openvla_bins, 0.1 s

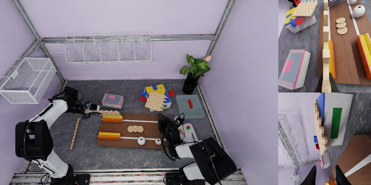R 131 153 894, -25 -55 80, 10 80 59, 33. L -240 122 863, 80 25 55, -5 93 -36, 6. Camera 881, -1 -64 -77

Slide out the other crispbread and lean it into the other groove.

127 128 131 128 128 128 94 128 128 128 128 128 128 0
